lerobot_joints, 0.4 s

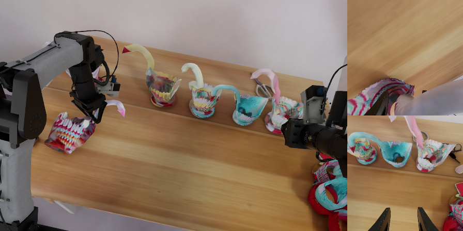R joints -1 77 71 -44 -4 -7, 368 -304 237, 66 5 -75, 12 -99 4, 39. L joints -2 127 109 -88 9 31, 362 271 86, -28 -15 -95, -47 -84 27, 47. Camera -3 -1 715, 57 2 -82, 18 -98 10
{"right_j1.pos": -1.0, "right_j2.pos": 76.6, "right_j3.pos": 71.4, "right_j4.pos": -43.7, "right_j5.pos": -3.5, "right_j6.pos": -7.2, "right_grip.pos": 42, "left_j1.pos": -2.0, "left_j2.pos": 127.1, "left_j3.pos": 108.9, "left_j4.pos": -88.1, "left_j5.pos": 9.3, "left_j6.pos": 30.5, "left_grip.pos": 51}

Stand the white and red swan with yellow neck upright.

{"right_j1.pos": -3.8, "right_j2.pos": 73.6, "right_j3.pos": 73.4, "right_j4.pos": -47.6, "right_j5.pos": -5.8, "right_j6.pos": -7.1, "right_grip.pos": 43, "left_j1.pos": -1.8, "left_j2.pos": 128.5, "left_j3.pos": 109.8, "left_j4.pos": -87.8, "left_j5.pos": 11.4, "left_j6.pos": 32.1, "left_grip.pos": 50}
